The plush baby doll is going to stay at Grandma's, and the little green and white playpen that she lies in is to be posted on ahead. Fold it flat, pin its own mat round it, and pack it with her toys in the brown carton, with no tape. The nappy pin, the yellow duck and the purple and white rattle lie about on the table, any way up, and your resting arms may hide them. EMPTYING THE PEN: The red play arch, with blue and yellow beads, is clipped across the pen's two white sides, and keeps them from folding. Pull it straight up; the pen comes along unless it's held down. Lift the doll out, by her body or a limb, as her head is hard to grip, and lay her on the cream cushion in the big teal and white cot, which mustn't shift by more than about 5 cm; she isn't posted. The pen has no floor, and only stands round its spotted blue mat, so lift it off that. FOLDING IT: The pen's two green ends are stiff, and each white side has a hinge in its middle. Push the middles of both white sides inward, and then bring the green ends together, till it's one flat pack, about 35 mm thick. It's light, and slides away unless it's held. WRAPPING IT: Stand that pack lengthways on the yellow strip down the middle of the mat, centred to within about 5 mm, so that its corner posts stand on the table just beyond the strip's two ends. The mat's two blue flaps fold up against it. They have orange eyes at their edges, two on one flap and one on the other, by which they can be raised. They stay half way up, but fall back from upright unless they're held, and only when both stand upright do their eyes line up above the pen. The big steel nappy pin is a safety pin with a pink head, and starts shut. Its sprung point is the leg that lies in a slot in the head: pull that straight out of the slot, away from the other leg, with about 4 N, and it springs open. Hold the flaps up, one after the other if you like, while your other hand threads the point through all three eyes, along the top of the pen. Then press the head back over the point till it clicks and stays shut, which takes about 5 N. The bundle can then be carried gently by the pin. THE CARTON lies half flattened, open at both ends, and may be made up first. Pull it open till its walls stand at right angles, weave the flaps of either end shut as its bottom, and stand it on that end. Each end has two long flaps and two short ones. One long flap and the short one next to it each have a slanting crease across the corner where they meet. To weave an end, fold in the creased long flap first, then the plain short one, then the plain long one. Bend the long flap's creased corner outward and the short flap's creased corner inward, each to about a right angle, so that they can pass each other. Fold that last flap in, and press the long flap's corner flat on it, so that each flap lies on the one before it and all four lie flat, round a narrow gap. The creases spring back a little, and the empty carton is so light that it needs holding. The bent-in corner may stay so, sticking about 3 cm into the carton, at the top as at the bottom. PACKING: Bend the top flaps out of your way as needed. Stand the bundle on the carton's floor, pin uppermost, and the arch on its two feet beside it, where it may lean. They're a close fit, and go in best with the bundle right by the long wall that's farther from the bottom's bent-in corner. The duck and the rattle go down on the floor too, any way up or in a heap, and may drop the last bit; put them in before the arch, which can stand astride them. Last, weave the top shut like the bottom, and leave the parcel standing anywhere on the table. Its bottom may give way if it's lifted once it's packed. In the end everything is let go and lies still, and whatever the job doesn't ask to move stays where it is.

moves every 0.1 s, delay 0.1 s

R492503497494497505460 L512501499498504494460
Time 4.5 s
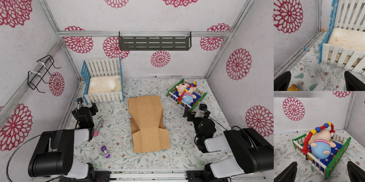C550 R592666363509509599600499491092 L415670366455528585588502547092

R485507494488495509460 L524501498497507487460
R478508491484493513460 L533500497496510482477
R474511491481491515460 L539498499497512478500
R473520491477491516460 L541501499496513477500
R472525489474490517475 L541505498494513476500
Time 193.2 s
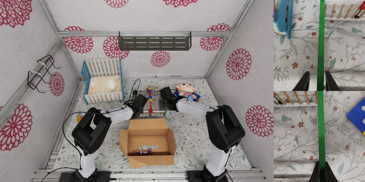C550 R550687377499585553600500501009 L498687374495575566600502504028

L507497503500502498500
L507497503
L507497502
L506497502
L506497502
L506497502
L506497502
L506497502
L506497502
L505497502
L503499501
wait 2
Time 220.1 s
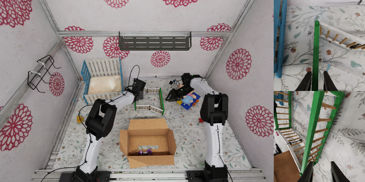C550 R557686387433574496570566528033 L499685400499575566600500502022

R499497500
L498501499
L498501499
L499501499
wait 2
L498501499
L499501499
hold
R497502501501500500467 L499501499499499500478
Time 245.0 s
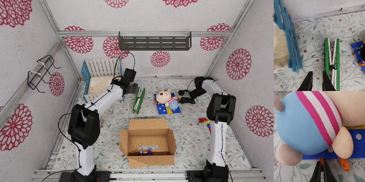C550 R581694386437577495488497599007 L493660394513576564598500481018

R482497485494490504494
R481497485494490503494
R482497485494490503494
R485498485493492504494
R488498485493495504494
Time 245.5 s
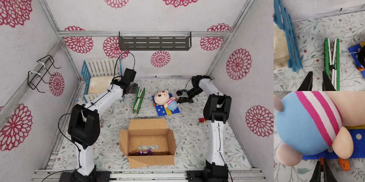C550 R578694386438578490480497598007 L493660394513576564598500481018

R491498485493496504494
R491498485494497504494
R491497485494497504494
R491498485494497504494
R491498485494497504494
R491498485494497504494
R491498485494497504494
R491498485494497504494
R492498485494498503494
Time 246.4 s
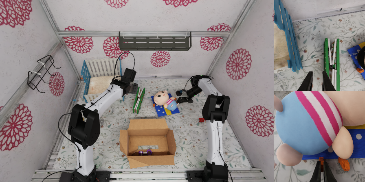C550 R577694386438577488477497597007 L493660394513575564598500481018

R492498486493498503494
R494498488494499502494
R495498490494500502494
R497498493495501502494
R498498495496501501494
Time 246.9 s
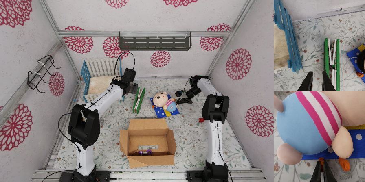C550 R575694384437576484474498596007 L493660394513575564598500481018

R498498495496501501494
R498498495496502501494
R499498495496502501494
R498498495496502501494
R498498495496502501518 L509502496500500500528
R499498495496502501518 L517505491499500500528
R508496496496507501515 L524507487499500501516
R520492501499512501500 L529508484498501501500
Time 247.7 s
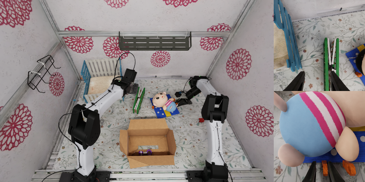C550 R574695382436575481473501596023 L494660393513576564598500480045

R528487504500517499500 L529509483
R534477509503521496500 L526509484
R534468512504523491500 L523508485498498501500
R531464513504525489500 L523509485497498501500
R527463513503526487500 L523509484497498501500
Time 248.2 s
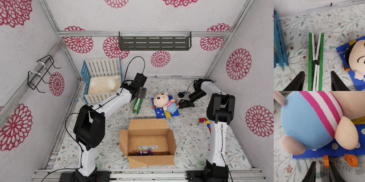C550 R579694378433573487489508599024 L507664387514577563597500477045

R524464513503527486500 L524507484497498501500
R523465513503529486500 L525502485
R523465512504530486500 L525499486
R524465512505531487500 L524500485499498501500
R524465512506532488500 L524501485498498501500
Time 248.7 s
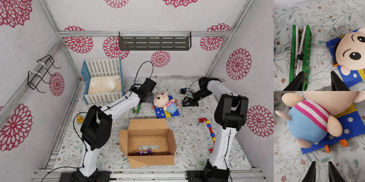C550 R582685377440580499514511598024 L517668382515578560597500476045

R524466512507533490500 L524503485498498501500
R524466512508533491500 L523503485498498501500
R524466512509533492500 L522504484498497502500
R523466512510533493500 L523503484498497502500
R523466511511533494500 L523503484498498502500
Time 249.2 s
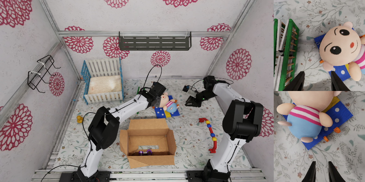C550 R585678374450585515545510589024 L528671376515580559597500475045

R523465510511534496500 L523503483498498502500
R523465510513534497500 L522504483498498502500
R523464510514534498500 L521504483498498502500
R522465511514532499500 L519504484498498502500
R521466513515529499500 L516503486498498503500
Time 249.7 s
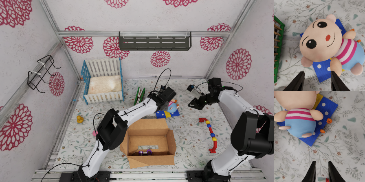C550 R589671368462586532573507567024 L540674370516581557597499475045

R520469514514525500500 L513501488498497503500
R518473516513519499500 L506500492499497503500
R517473516513517499500 L503500492499497503500
R516474516513516499500 L501500492499498503500
R516473513513515499500 L503499493499498502500
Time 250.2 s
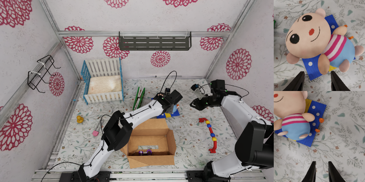C550 R591669366468585542585507552024 L546676367515582556597499475045

R516471514514515498500 L505499493
R516471515514514498500 L506499493
R516472514514514498500 L505500493
R515473515513513498500 L503500493500499503500
R514474516513511498500 L500499494500499503500
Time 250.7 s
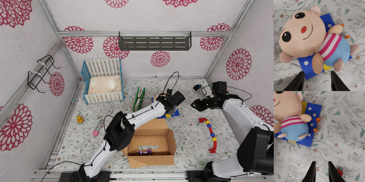C550 R591667365471584546590507544024 L549676365515582555597499475045

R513474517513509498500 L498497496500499503500
R513475517512507497500 L497496497
R512475516512507497500 L497496498
R512475516512506497500 L498497498
R512475516512506497500 L498497498
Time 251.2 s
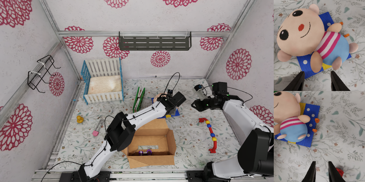C550 R592667365472583548591508540024 L549677364515582555597499475045

R512475516512506497500 L498498498
R512475516512506497500 L498499497
R512475516512506497500 L498499497
R512475516512506497500 L498499497
R512475516512506497500 L498499497
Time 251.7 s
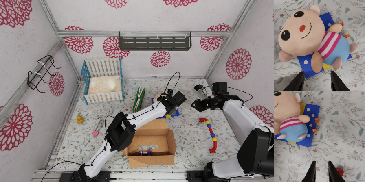C550 R592667365472583548591508540024 L549676365514582555597500476045

R511477515511506497500 L499499497
R509483513509504498500 L498499497
R506490510506503498500 L499499497
R505494508503502499500 L499499497
R504495506503501499500 L499499497
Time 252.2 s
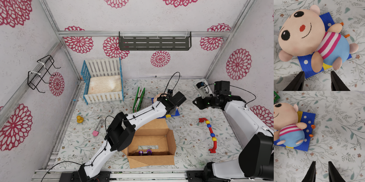C550 R593662367475579556593503537024 L549676365514582555597500476045

R504495505 L499499498
R504495506 L498499498
R503496505 L498499498
R503495505 L498499498
R503495505 L498499498
R503496505 L498499498
R503496505 L498499498
R503496505 L499499498
R503496505 L499499498
R503496505 L500498498
R503496505
